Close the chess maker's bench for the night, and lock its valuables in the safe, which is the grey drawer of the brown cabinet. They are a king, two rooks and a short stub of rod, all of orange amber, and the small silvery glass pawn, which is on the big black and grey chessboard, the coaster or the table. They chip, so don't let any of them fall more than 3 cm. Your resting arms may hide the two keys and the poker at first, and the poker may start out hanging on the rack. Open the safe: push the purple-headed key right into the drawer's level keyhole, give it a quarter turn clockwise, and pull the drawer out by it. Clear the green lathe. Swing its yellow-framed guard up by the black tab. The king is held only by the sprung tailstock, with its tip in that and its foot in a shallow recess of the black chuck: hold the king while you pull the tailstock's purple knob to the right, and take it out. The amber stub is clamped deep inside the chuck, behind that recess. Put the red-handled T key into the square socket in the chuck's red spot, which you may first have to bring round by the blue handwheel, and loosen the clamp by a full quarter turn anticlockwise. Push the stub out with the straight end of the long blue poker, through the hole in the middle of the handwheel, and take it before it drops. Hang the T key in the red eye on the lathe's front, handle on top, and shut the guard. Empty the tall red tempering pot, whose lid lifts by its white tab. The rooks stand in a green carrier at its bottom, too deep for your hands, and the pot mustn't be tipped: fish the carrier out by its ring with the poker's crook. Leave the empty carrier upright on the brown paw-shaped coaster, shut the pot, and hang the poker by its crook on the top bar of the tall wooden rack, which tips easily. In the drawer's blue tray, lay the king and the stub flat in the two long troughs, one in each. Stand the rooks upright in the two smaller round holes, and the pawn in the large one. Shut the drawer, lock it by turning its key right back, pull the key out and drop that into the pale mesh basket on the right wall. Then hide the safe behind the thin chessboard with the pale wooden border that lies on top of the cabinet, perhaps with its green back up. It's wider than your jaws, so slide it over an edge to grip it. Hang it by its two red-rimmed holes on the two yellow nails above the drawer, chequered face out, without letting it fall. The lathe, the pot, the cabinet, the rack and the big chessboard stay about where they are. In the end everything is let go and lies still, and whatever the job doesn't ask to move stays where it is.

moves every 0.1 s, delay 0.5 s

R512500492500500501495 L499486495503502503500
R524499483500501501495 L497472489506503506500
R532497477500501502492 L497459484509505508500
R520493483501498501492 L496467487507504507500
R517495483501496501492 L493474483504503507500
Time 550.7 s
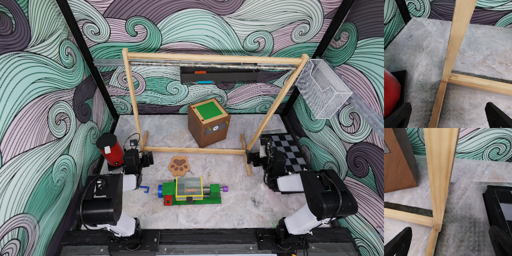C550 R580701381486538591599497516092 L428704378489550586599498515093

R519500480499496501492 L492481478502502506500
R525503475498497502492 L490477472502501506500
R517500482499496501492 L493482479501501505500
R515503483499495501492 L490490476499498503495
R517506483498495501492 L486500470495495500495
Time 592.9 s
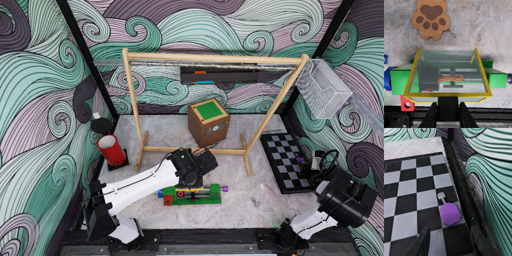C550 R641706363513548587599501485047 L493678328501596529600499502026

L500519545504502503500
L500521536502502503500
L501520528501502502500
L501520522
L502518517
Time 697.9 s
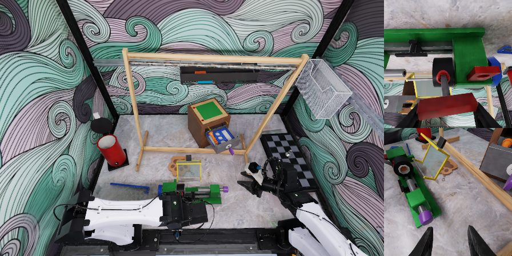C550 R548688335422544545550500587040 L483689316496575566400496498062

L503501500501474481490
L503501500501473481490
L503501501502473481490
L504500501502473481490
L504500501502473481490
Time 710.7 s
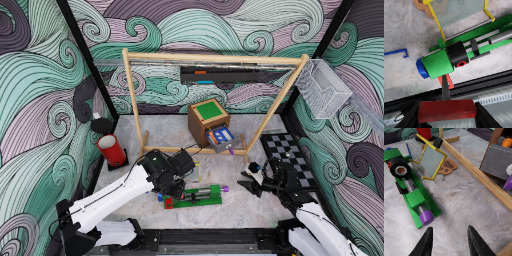C550 R548688335422544545550500587040 L475673315504599513597500475063

L490522486485504510490
L490521486486504509490
L490518486487505508490
L490515486489506507490
L492512487490507507490
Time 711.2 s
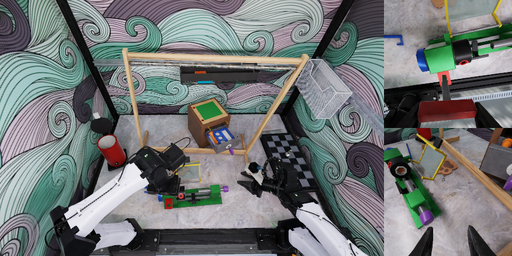C550 R548688335422544545550500587040 L473675315507600506599493488063

L491512487490507507490
L491512487491507507490
L491511487491507507490
L492509488492507506490
L494505491494506504490
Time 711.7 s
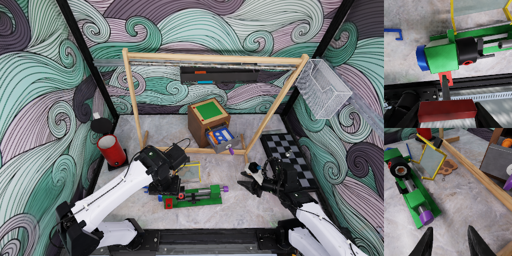C550 R548688335422544545550500587040 L472677314505600502600495491063

L496503494497505502490
L498501496498503501490
hold
hold
hold
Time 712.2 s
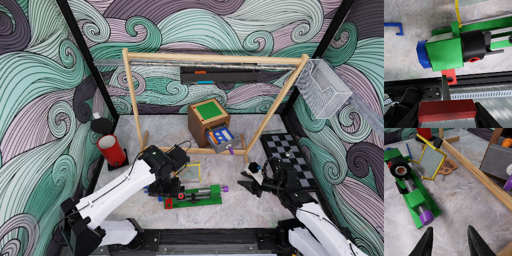C550 R548688335422544545550500587040 L471680312500600495599499489063

hold
hold
L503501499501497497490
L504503498500495494490
L505504496500493492490
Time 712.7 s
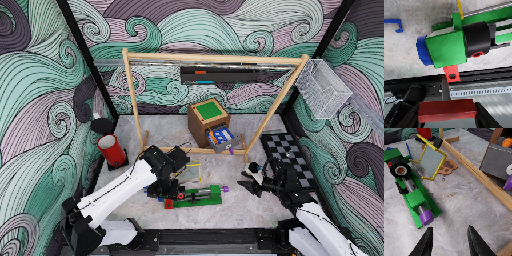C550 R548688335422544545550500587040 L470680311498600492599501485063

L507503496501492490490
L508502497502491489490
L508502497502491489490
L507501500502492492490
L506500503502494494490
L506499505502495496490
L504499505502496496490
L503499504502497497490
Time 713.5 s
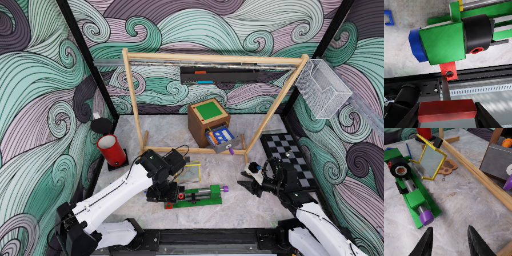C550 R548688335422544545550500587040 L470683307506599491599493491063

L503499504502497497490
L502499503502498498490
L502499502
hold
hold
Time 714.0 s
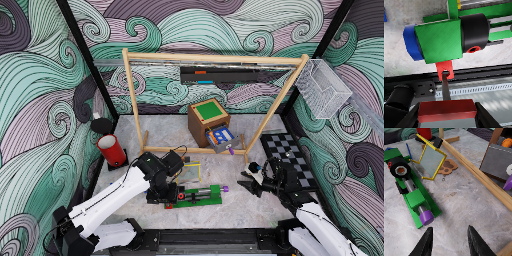C550 R548688335422544545550500587040 L471683307510599491599490494063

hold
L499503500
L499506499
L499507499
L500508500
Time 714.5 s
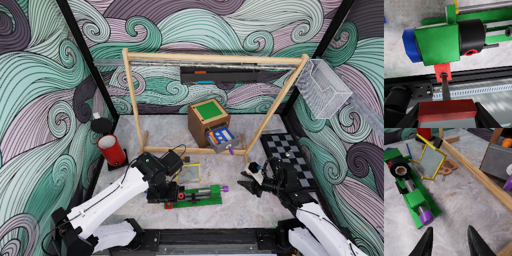C550 R548688335422544545550500587040 L472683308512599493599488496063

L501508501
L501508501
L501504501
hold
hold
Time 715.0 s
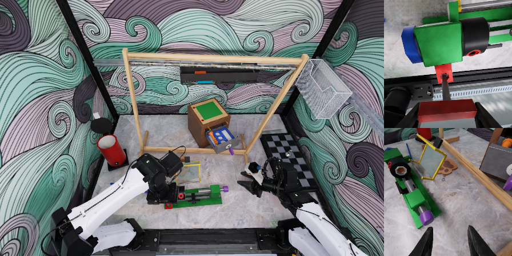C550 R548688335422544545550500587040 L472685308512599493599488496063

hold
hold
L500504500
L501509500
L501513500
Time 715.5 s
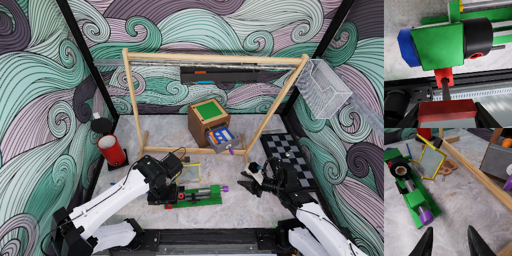C550 R548688335422544545550500587040 L472687308512599493599488496063

L501515500499500500490
L502513501
L502512501
L502510501
L502510501
L502510501
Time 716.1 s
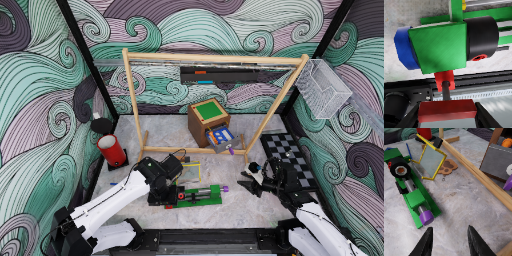C550 R548688335422544545550500587040 L472690308512599493599488496063

L502510501
L502508501
L502505501
L502503500
L501502500
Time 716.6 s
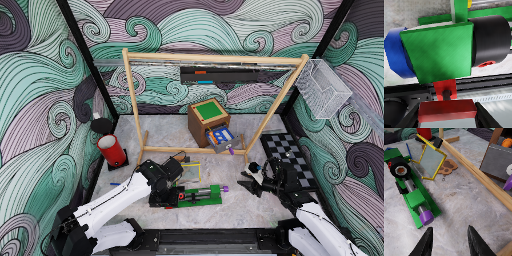C550 R548688335422544545550500587040 L472694308512599493599488496063

L501502499
L501502499
hold
hold
hold
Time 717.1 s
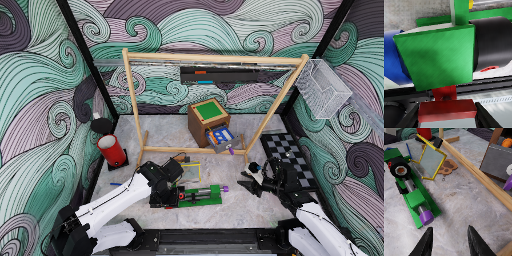C550 R548688335422544545550500587040 L472696308512599493599487496063

hold
R490501497499496495500 L500500500499501500514
R479501495498491490500 L500500500499501500513
R471501493497487485500 L500500500499501500512
R471502495497487482500
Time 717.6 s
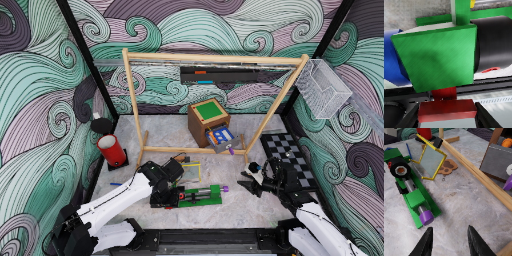C550 R548688335422544545550500587040 L472696308512599492599488496063

R474506495497488481500
R476508495497488480500
R476508494497488479488
R476507493497488479488
R477507493497488480494 L498484502
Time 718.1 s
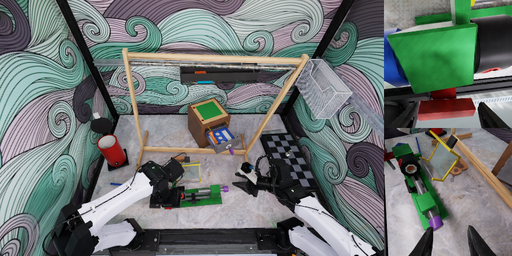C550 R541687332421550534539498592040 L472697308512599491599488497074

R479509492497488480500 L496469503
R489509494497491484500 L496470503
R488508492497490483500 L485477506501493503500
R485508491497489482500 L473486507500487507500
R477507489497486480500 L466492513502480508500
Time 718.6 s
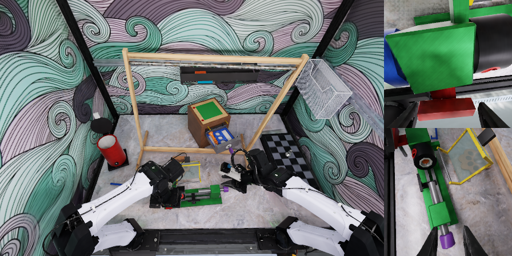C550 R526687330430570515517496599028 L472696308512599491599488495074

R477508488496485479500 L464497517504477509500
R490508491497490484500 L462502519506475510500
R502509493498495488500 L461505519506474511500
R510509493498498492500 L461508519506474511460
R508507495499499494500 L462509520506473510460
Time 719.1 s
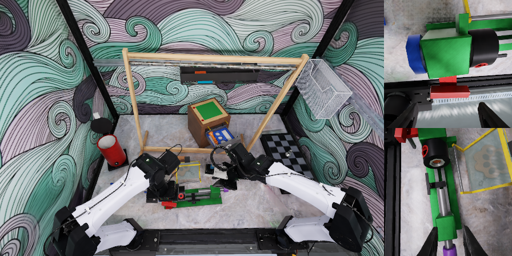C550 R518687328441581503503498600028 L469688311512599493599488503074

R505505497500499496500 L464511521507473510479
R504504497500499496500 L465512521508473510500
R502504497500499497500 L467515521508473510500
R501503498 L467516522508472509500
L468518522508472509500
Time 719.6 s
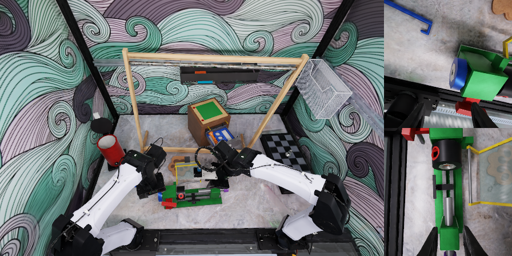C550 R513688327452587496493500600028 L456689319503600500594497534046

L468519522509472509500
L469520521510472509500
L469521521510471509500
L469521521510471509500
L469520522510470509500
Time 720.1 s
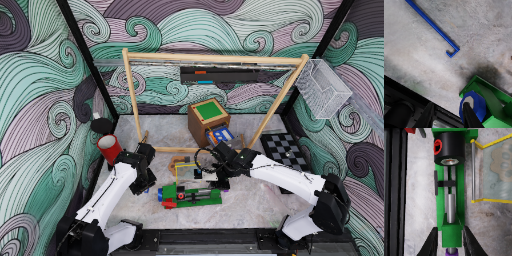C550 R514689326455589496492501600028 L442694326492600506576503565035

L477513517509478507500
L479512516509480507500
L480511514508481507500
L478513512506480507500
L482509508505485506500
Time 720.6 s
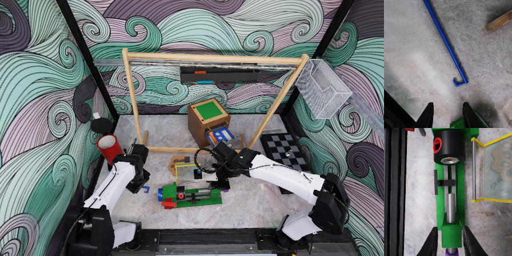C550 R514689326455589496492501600028 L432703331482598508550502587035

L484507507505487506500
L486506506505488505500
L485507505504488505500
L486507504503489505500
L486506503503489505500
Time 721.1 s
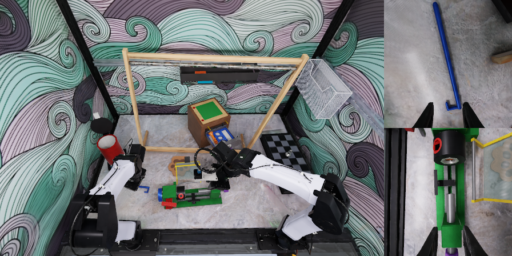C550 R514689326455589496492501600028 L427708336476597510532499595035

L487506503503490505500
L486506502502490505500
L489505501502492505500
L491503499501494505500
L492501499501495504500
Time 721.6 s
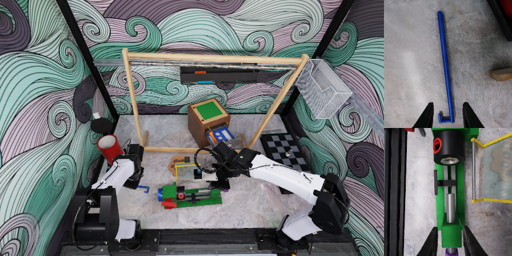C550 R514689326455589496492501600028 L424710338473596511522495597035

L493501498500496504500
L494501498500497504500
L494501498500497504500
L495501498500497503500
L496501498
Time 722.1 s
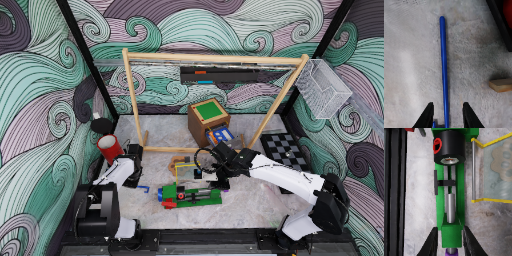C550 R514689326455589496492501600028 L422711340471595511515494599035

L498501498
hold
hold
hold
hold
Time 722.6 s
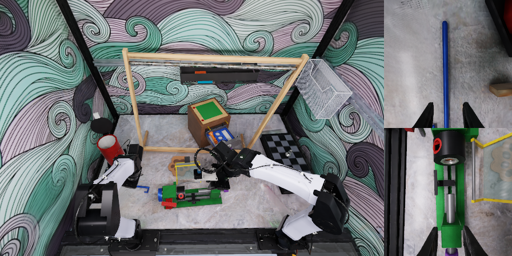C550 R514689326455589496492501600028 L421711339468594510513494599035

L498505501
L496511501
L495516501
L495517503
L496514505
L496512507502502500500
L497510506502503500500
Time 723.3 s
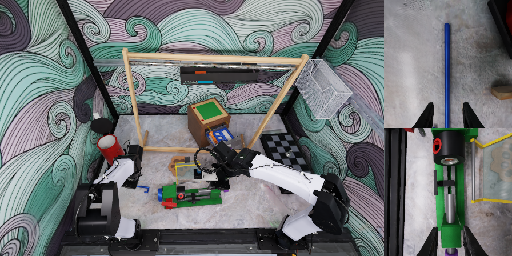C550 R514689326455589496492500600028 L420713339467594509511494599035

L498506506
L499505505
L498506505
L498508503
L498509502
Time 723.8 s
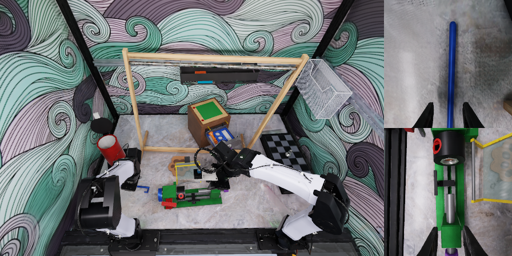C550 R514689326455589496492500600028 L418719338467594508509495599035

L499506503
L500503503
L501503502
L501503501
L501504501
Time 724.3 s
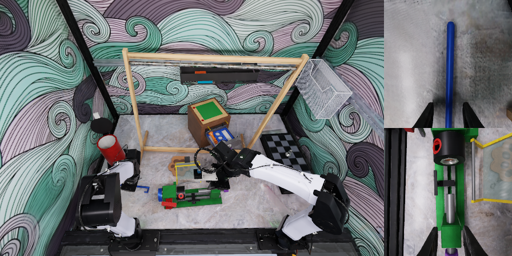C550 R514689326455589496492500600028 L417721339466594509510494599035

L501504501
L502503500499501498466
L502503500499500498466
L503503500499500498486
L503502500500500498493
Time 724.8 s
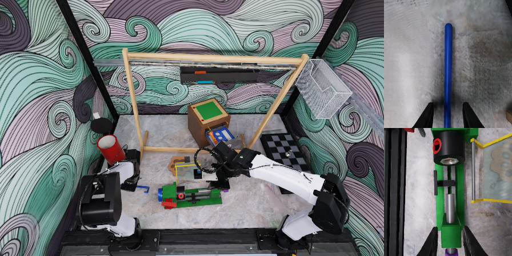C550 R514689326455589496492500600028 L416722340466593510510493599035

L503502500500500498493
L503502500500500498493
L503502500
L503502500
L503502500
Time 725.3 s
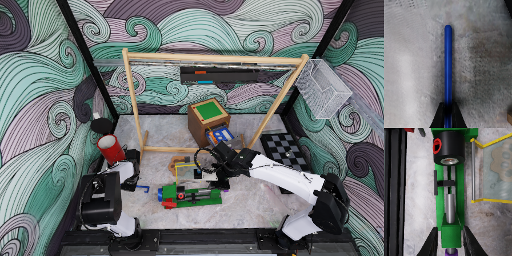C550 R514689326455589496492501600028 L416722340465593510511494599009

L503502500
L503502500
L503502500
L503502500
L503502500
L503502500
L503502500
L503502500
L503502500
L503502500
L503495500
L503488500
L503481500
L503475500
L502476501
L501480502
L500486501
L500488501
L500487503
L499487503
L499489504
L499492503
